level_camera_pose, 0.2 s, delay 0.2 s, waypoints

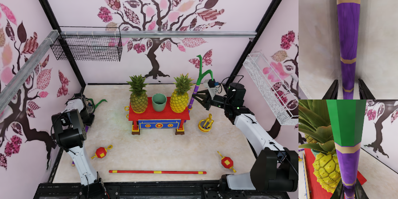R 238 587 513, -82 21 54, 55 0 83, 17. L -395 865 490, -12 99 0, 99 12 -6, 34. Camera 880, 0 77 63, 100 0 0
R560647378418521554555500583017 L401716373488599500599512494034

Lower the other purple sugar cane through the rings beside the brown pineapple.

R560651379419521555556501583000 L401716373488599500599512493033
